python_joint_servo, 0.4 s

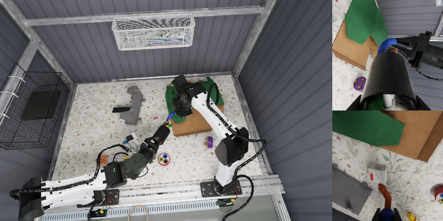R joints 26 105 105 -74 -7 95, 350 -114 192, 17 23 -96, -91 -33 -25, 14. L joints -74 65 39 7 -35 -98, 194 -10 228, 77 -57 -27, 18 -21 96, 57. Camera -87 -37 962, 51 -2 -86, -7 -100 -1
right.servo_j([0.450, 1.836, 1.825, -1.295, -0.130, 1.663])
right.gripper.move(0.014)
left.servo_j([-1.287, 1.135, 0.688, 0.118, -0.617, -1.711])
left.gripper.move(0.057)

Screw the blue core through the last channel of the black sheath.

right.servo_j([0.465, 1.864, 1.878, -1.345, -0.111, 1.652])
right.gripper.move(0.000)
left.servo_j([-1.270, 1.170, 0.739, 0.075, -0.589, -1.435])
left.gripper.move(0.016)
